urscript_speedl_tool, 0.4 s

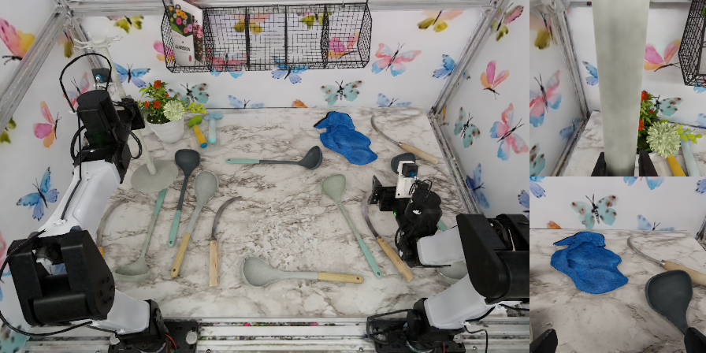R 337 730 485, 1 24 97, 100 -2 0, 93. L -358 525 591, -20 23 95, 98 1 20, 19. Camera 835, -2 83 56, 100 2 0

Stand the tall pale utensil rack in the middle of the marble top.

speedl(in_tool([0.000, 0.000, 0.000, 0.00, 0.00, 0.00]), a=5) # right
rq_move(0) # right
speedl(in_tool([0.088, 0.042, -0.047, -0.03, 0.19, -0.01]), a=5) # left
rq_move(255) # left
